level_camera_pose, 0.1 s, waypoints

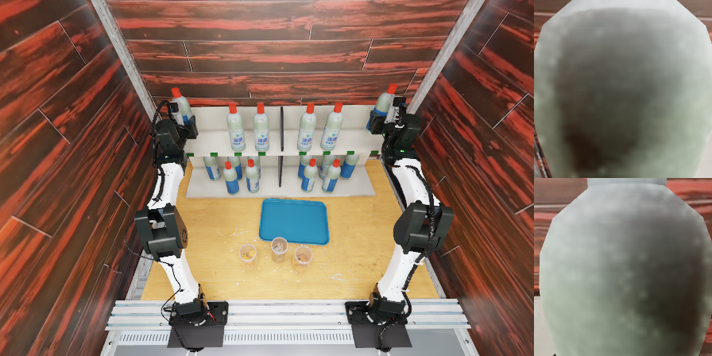R 436 499 728, -3 -2 100, 100 -1 3, 58. L -323 509 718, 0 -1 100, 100 0 0, 58. Camera 902, -1 78 63, 100 1 0
R609625432497498600600499503058 L419627430500499600600500500058

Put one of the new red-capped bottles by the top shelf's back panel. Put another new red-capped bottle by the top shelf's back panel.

R609632442499504600600501501046 L419634439498505600600499502046
